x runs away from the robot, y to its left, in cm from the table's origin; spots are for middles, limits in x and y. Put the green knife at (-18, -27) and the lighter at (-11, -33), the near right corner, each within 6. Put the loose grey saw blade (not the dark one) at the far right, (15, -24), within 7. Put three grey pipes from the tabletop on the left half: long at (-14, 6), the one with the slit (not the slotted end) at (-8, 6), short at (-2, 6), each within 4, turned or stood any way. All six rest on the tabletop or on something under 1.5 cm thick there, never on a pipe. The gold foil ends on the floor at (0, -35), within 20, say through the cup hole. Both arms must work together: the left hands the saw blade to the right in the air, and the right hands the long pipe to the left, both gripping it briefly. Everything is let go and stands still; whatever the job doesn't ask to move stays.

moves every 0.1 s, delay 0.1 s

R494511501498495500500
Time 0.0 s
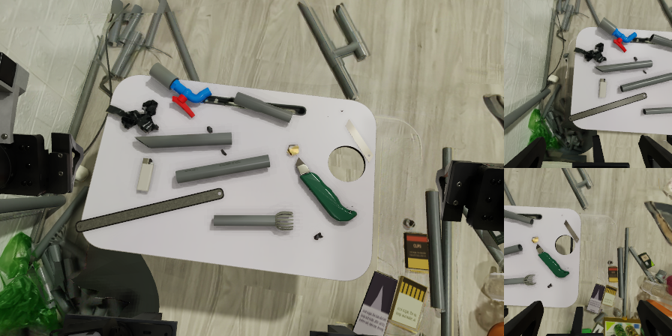C576 R569615274505588547600498492092 L432619284503590543600499495092

R489521503496490500500
R478540505493480500489
R470549509492472500489
R463558512492465500485
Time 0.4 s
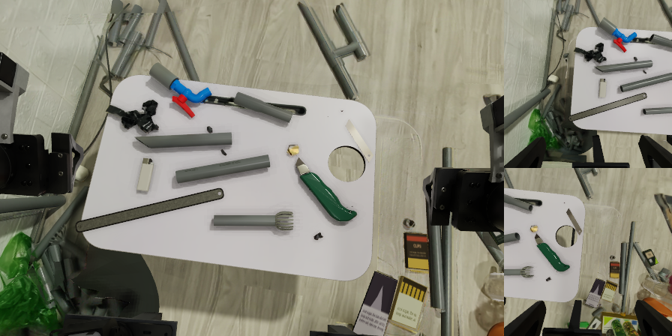C576 R566625274501592539600498501085 L432619284503590543600499495092

R459560514493462500491
R458564517492460499487
R458566518492460498491
R459565518494464498490
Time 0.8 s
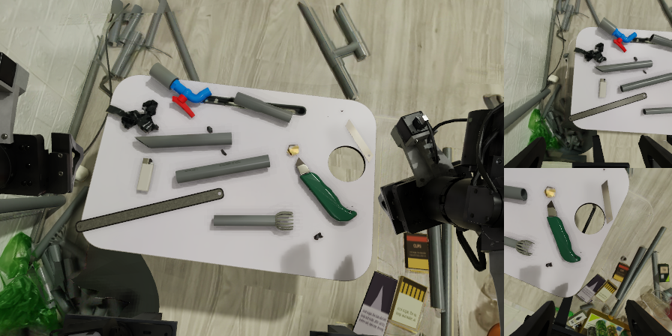C576 R555646275491597523593500537067 L432619284503590543600499495092

R459564517496468498494
R464555515499478499500
R468547515501486500500
R476535513503493500500
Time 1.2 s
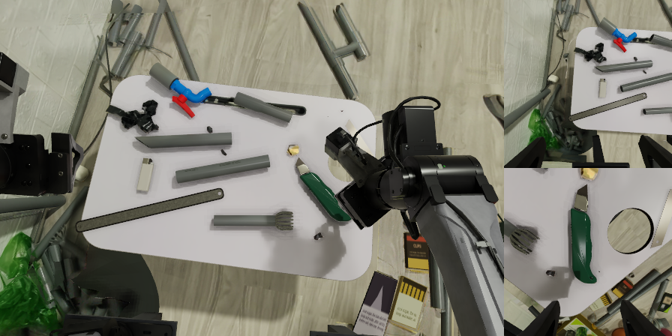C576 R543666277488599511578503563060 L432619284503590543600499495092

R481528512503497500500
R488517509
R494510505
R497506502
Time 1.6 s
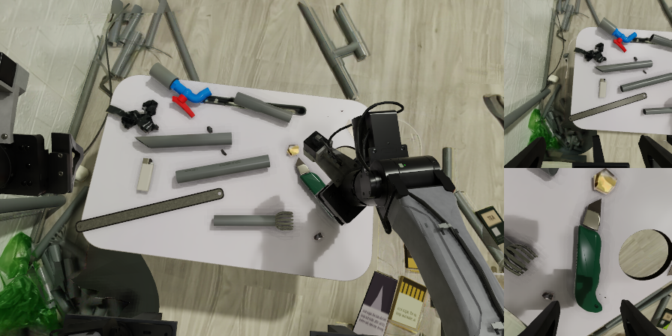C576 R538674281487598513574501567060 L432619284503590543600499495092

R498505499
R498505497
R498506496
R498505496
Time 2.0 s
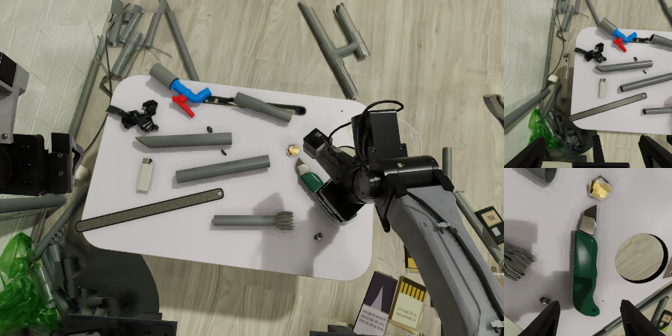C576 R537674282487598515575500566060 L432619284503590543600499495092

R499504496
R500502498
hold
hold
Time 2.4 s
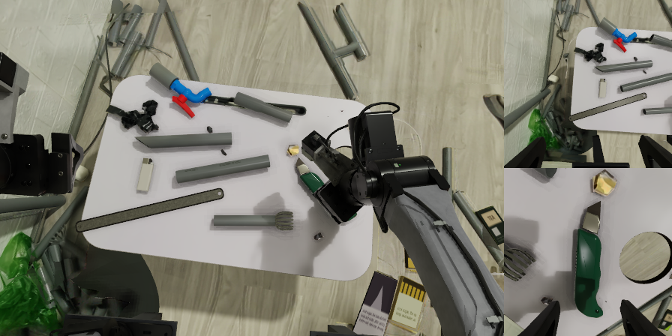C576 R537675281488598513575501566060 L432619284503590543600499495092

hold
R499512499500498500500 L503512502498500500494
R499524499500496500500 L505525504496501500494
R498532500500495500500 L509547507493501501484
R498532504502495501500 L514559511492502501487
R498523508504496501500 L516568516492502502479
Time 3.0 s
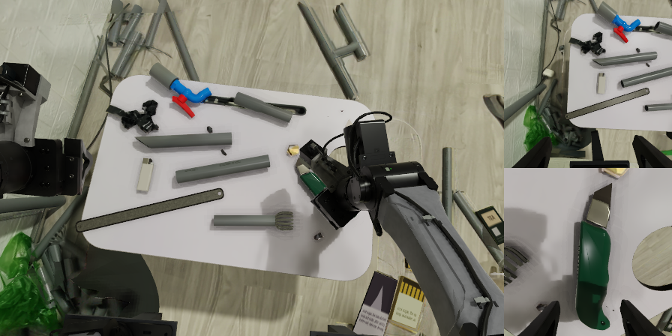C576 R537683278488599509574503567060 L434630284505594535600498493077

R498516509505497501500 L515570520492501502485
R498509510505498501500 L514573523493501503481
R498507508504498501500 L514574524494500503488
R498504506503498501500 L513565522498500502492
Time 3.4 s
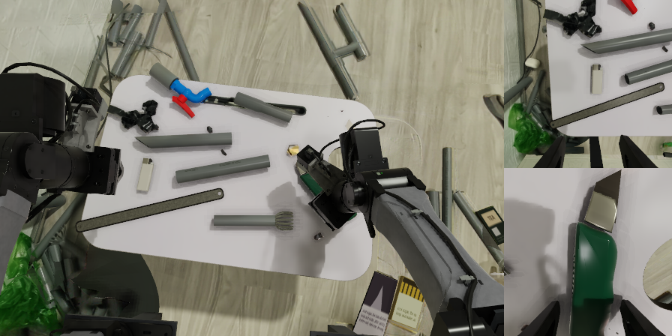C576 R537689279488599511574502568060 L439655286505598520599498489051

R498502504502498501500 L512555522501499502500
R498500503502498501500 L510540520503498501500
R498500503502498501500 L508531517504498501500
R498500503502498501500 L505518512504498501500
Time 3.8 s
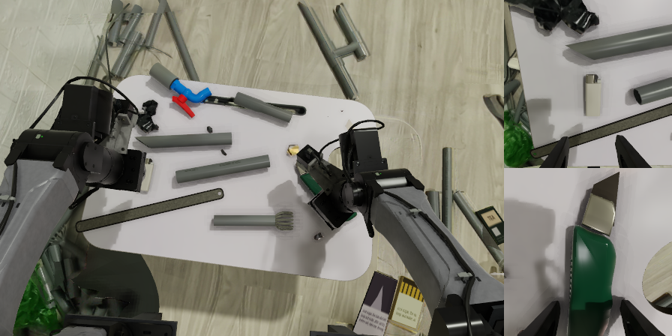C576 R537690280488599511574501568060 L443673290504599516599498488047

R498500503502498501500 L502510507502499501500
R498500503 L501504504
R498500502 L500504501
L500504500
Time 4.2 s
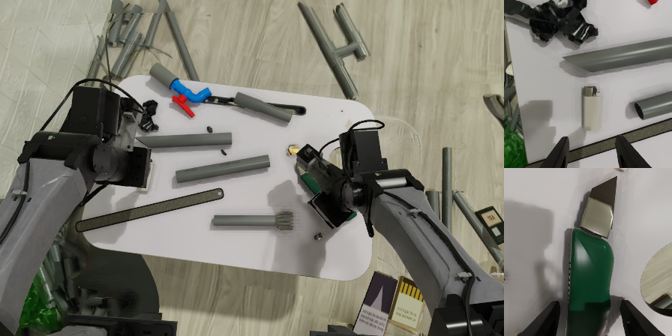C576 R537690280488598513573500568060 L444675293504598520599498489047

L500504499
L500503499
L500502499
hold
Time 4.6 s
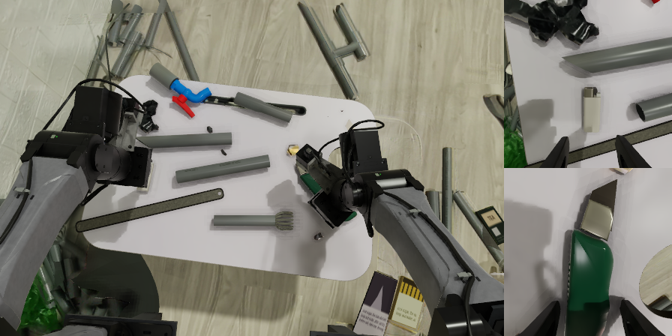C576 R537690281488598513573500569060 L444676293503598519599499489047

hold
hold
R499500499499500501460
R499500499499500501460
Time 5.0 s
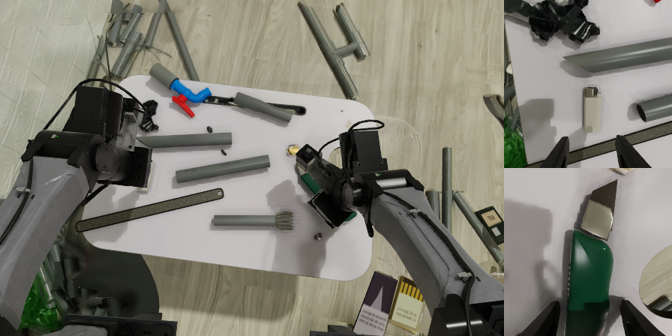C576 R537690281487598513572500569050 L444676293503598519599499489047

R500500499499500500460
R500500499499500500460
R500500499499500500460
R500491499 L501512500
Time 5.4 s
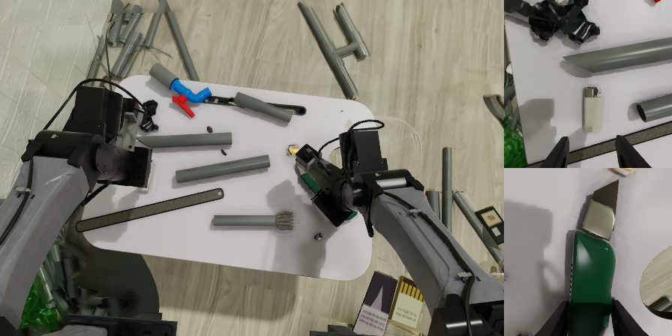C576 R537690281487598513572500569041 L444676293503598519599499489047

R500481500 L501524500
R500463499500498500490 L501533500
R500447499 L501534502
R501442481502484500490 L501524506503500500500
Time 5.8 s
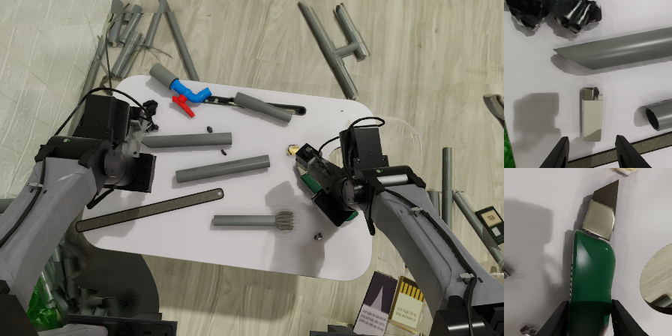C576 R537687280487599511572502569041 L444684291503599516599499489047

R502444461502471501490 L501517508505500500500
R504463438500459500490 L500510508505500500500
R505479427498452499490 L500508506504500500500
R506506424497450499490 L500505505
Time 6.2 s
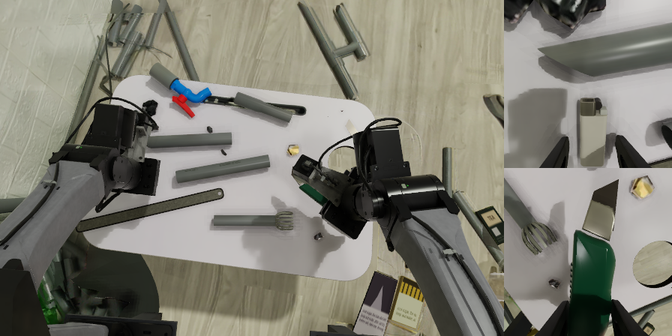C576 R536673271483598512550498586041 L444690292503598517599499489047

R505522428496451499490 L500503503
R504532451498464500490 L500502502
R502533474500477500490
R501525495503489501490
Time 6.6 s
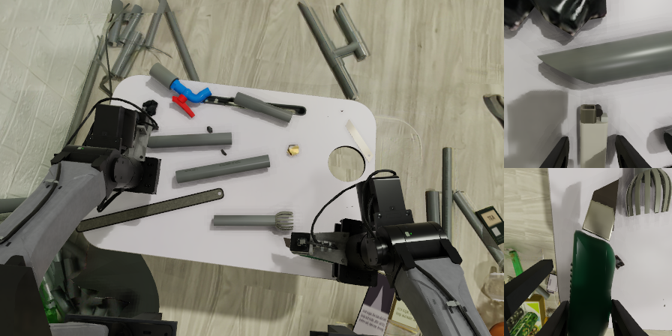C576 R538681250482598497510505599041 L444691293503598519599500489047

R500520506505495501490
R500514509505498501490
R501510507505500501490
R501506506504500501490
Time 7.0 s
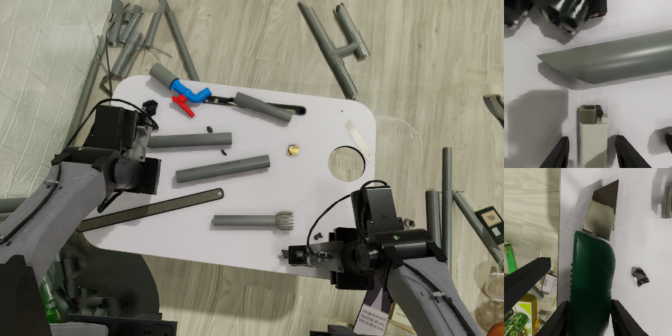C576 R538688249482598497502504600041 L444691293503598519599500489047

R501504504503501501490
R501502504
R501501502
hold
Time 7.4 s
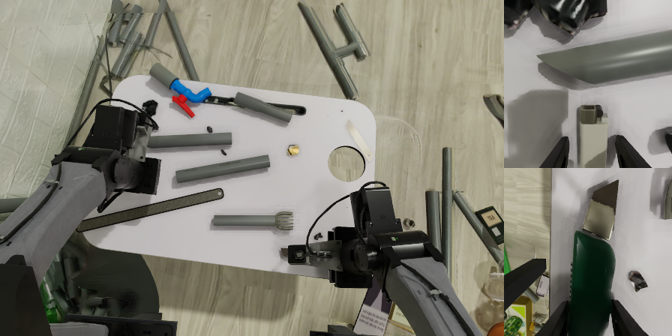C576 R538690250482598499502502600041 L444691293503598519599500489047

hold
hold
hold
hold
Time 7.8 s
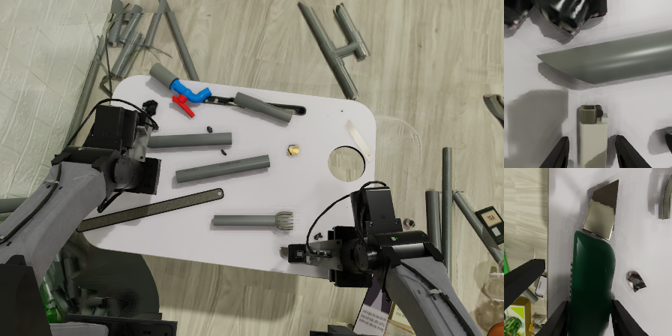C576 R538690250482598499502501600041 L444691293503598519599500489047

hold
R500499500501500500515
R500499500501500500515
R500499500501500500514
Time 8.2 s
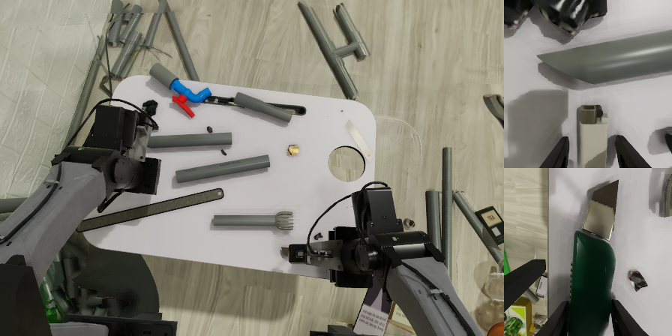C576 R538690250481598499503502600048 L444691293503598519599500489047

hold
hold
hold
hold
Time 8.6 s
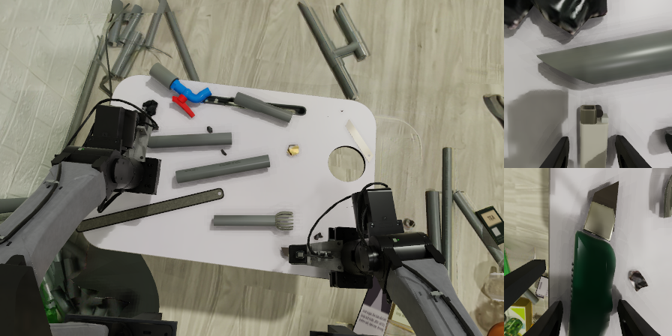C576 R538690250481598500503501600055 L444691293503598519599500489047

hold
hold
hold
L500500500500500500460
L500500500500500500460
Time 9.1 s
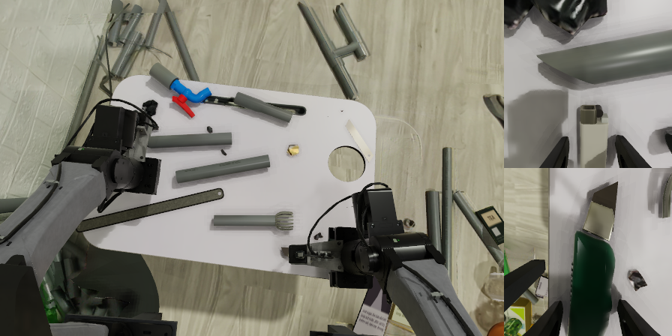C576 R538690250481598500503501600055 L445691293503598520599500489036

L499500499499500500475
L499500498499500500477
L499500498499500500477
L499500498499500500477
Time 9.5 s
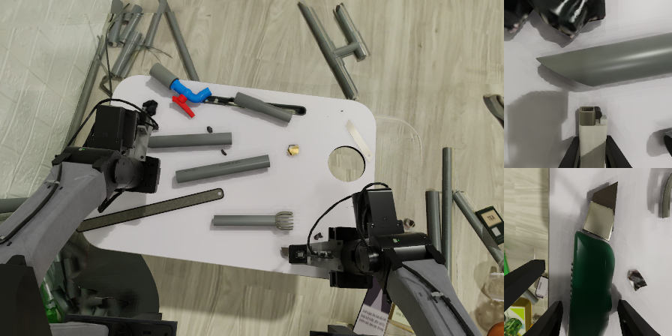C576 R538690250481598500503501600055 L445691293503598520599500489024

R501493500 L499491498
R501486500 L499481499
R501472500 L505463498
R501459500 L510445498500501500490
R512450508497507500500 L536444496502503500490
R523448511495515500500 L558452490502505499490
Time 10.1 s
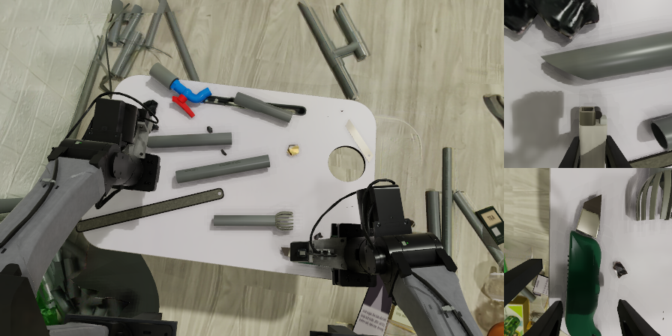C576 R538682253481598504504496600055 L447685293502598519599500488024

R539461518493525500500 L573471481500505499490
R548474524492532501500 L574482479499503500490
R553487529491537502500 L572484483500500500490
R554491534493539502500 L573487487500499500490
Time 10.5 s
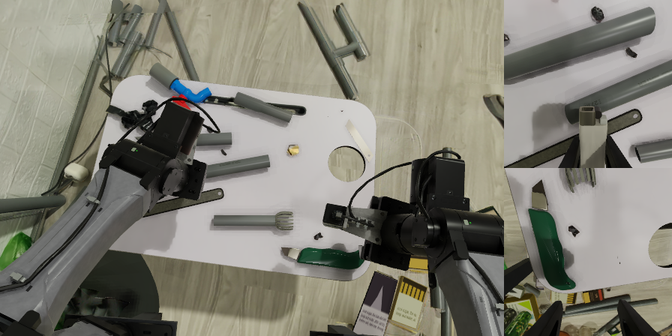C576 R551669262482598510530495595055 L471678288505598519597500476024

R553490538495539502495 L573491488500498500490
R554489540496540501495 L572492487500499500490
R550490538496538501495 L572491487500499500490
R547492534496536501500 L573490488500499500490
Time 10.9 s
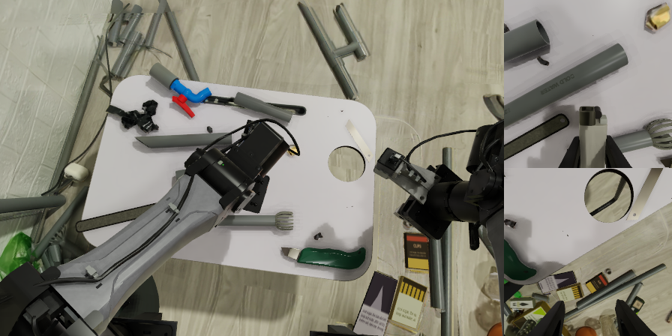C576 R569666276485598515565498576050 L497677283506598519595500470024

R539495527496531501500 L573490487500500501490
R533497521495527500500 L572491486500501501490
R521500511495518500500 L567493485499501502490
R512501504495511500500 L563495485499501502490
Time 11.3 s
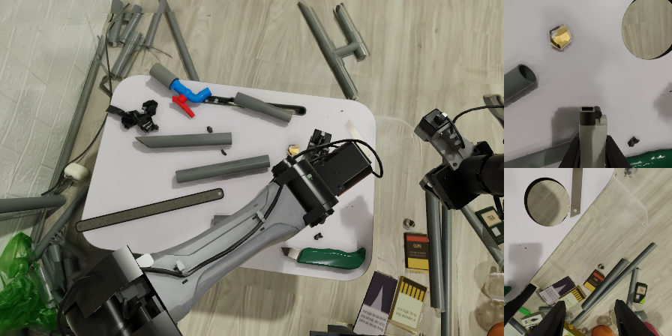C576 R580664286489597520584499554049 L525677279509598519594498465024

R507503498495507500500 L547509488499500503490
R506503498495505499500 L534522489499500504490
R506503498495504499500 L513527493499499505490
R506503498496503499500 L504525498500498503490
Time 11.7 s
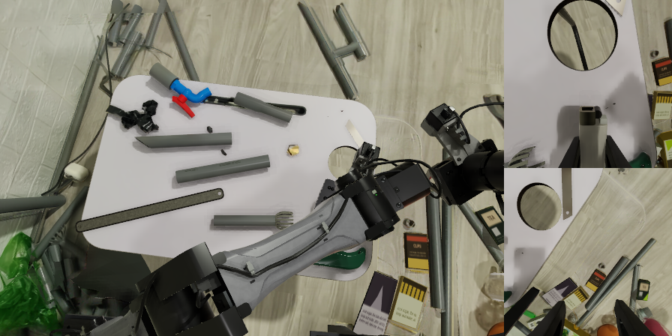C576 R581663287489598519587500550049 L543683275509598518593499462024

R505502499496502499500 L501515501
R503501498 L501511502
R502500499 L503508503
L503506503
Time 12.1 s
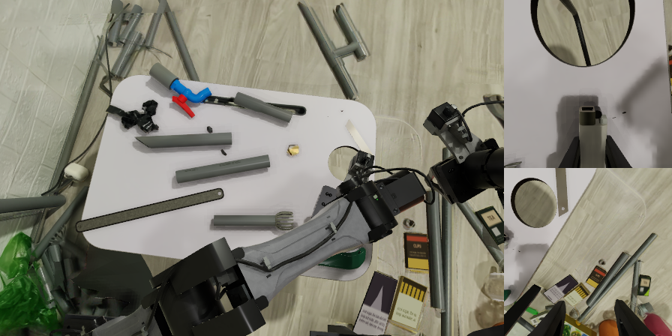C576 R582664287490598516588501548049 L542690274505598517593501464024

L503503503
L502502502
L502501502
L501501501
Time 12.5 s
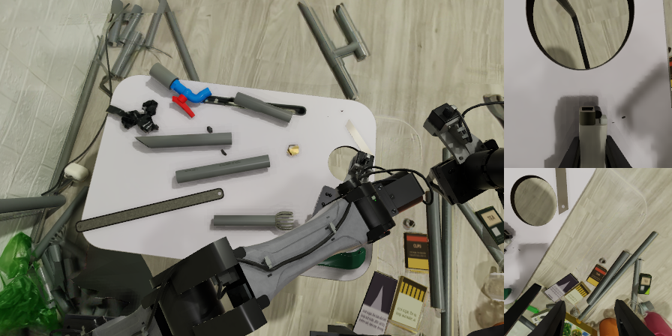C576 R582664286491598515588501547049 L542690274507598518593500464024

L501501501500500501519
L501501501500500501519
L501500501500500500517
hold
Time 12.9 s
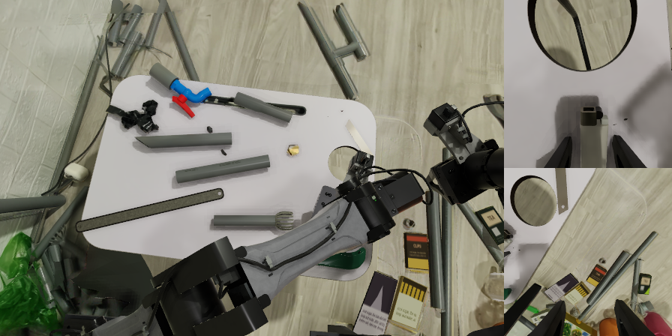C576 R583664286491598516588501547049 L542691275506598518593501464041

hold
hold
hold
hold
hold
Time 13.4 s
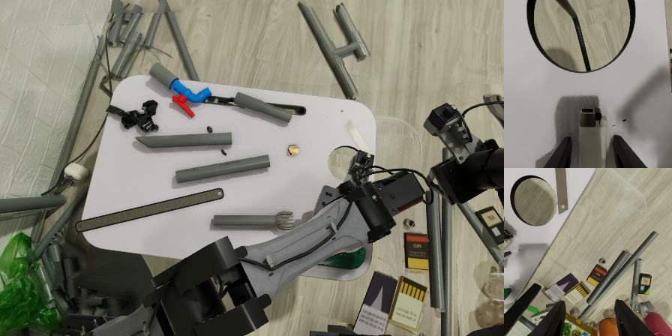C576 R583664286491598515588501547049 L542691275506598518593501464041

hold
L500488499
L500476499
L496456505500506501500
L489441509500511502500
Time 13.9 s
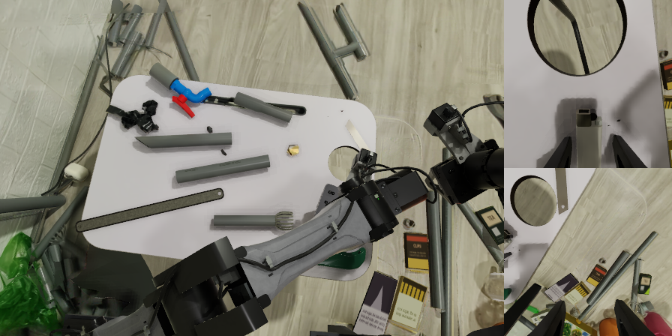C576 R583664286491598515588501547049 L544688276508598519593500464041

L476448521501523505500
L463461531502534508500
L454472539503541508500
L457473541504546506500
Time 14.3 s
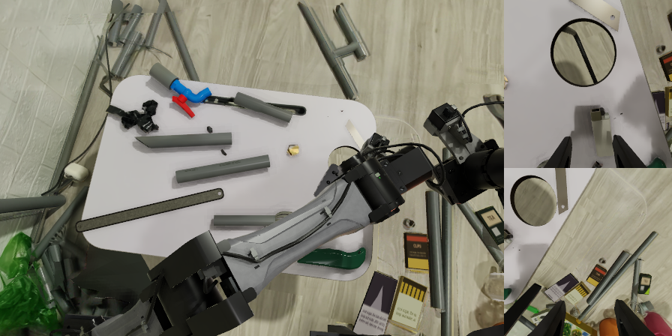C576 R583664286491598515588501547049 L540680283506598519584505447041

L462472538505550504500
L468473536506552501500
L471475536507553500500
L473475539508553498500
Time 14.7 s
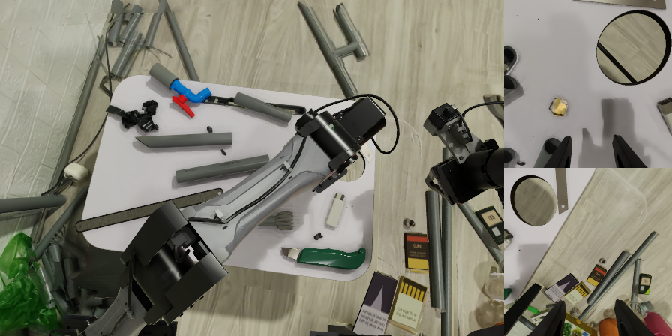C576 R583664286491598515588501547049 L526680297505598517555512417041

L475473541509553496500
L475473541510553495500
L476474541510553494500
L477475542510553493500
